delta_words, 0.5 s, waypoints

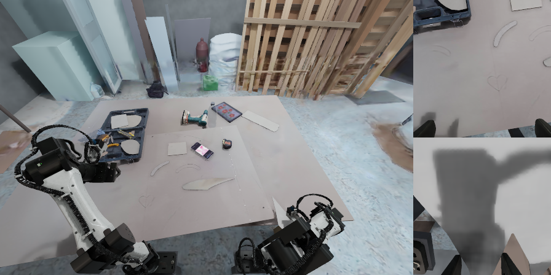R 403 818 132, -2 100 -10, 98 4 17, 39. L -389 537 308, 0 88 48, 100 0 -1, 94. Camera 872, 0 74 68, 100 0 0

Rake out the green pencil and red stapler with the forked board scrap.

R right 10 down 26 near 30 ccw 2 tipright 2 close 39 L right 1 near 1 tipnear 1
